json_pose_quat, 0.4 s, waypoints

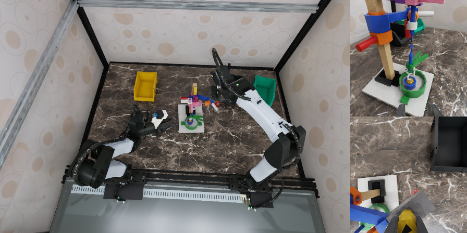R 367 -124 225, 52 3 -85, -2 -100 -4, 18. L 253 95 143, 44 -87 -23, -89 -45 0, 26. Camera -156 48 978, 46 3 -89, 5 -100 0
{"right": {"position": [0.367, -0.124, 0.225], "rotation": [0.019, -0.962, 0.015, -0.270], "gripper": 0.018}, "left": {"position": [0.253, 0.095, 0.143], "rotation": [0.326, 0.668, -0.409, 0.530], "gripper": 0.026}}

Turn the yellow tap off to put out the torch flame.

{"right": {"position": [0.364, -0.119, 0.226], "rotation": [0.067, -0.952, -0.124, -0.273], "gripper": 0.000}}
